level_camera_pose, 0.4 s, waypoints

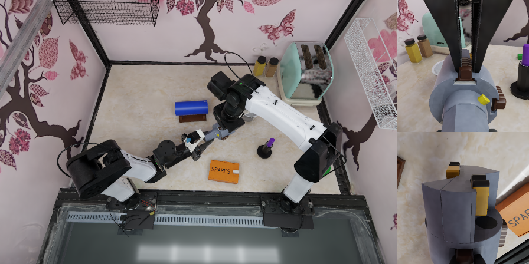R 80 680 376, -14 99 8, 53 15 -84, 11. L 23 720 348, 84 6 54, 52 15 -84, 34. Camera 875, -2 89 46, 100 2 0
R520670344486599508553515416011 L506680337584506554552515416034

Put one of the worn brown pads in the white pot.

R515669342484598508553515417007 L506680337584506554553515416000
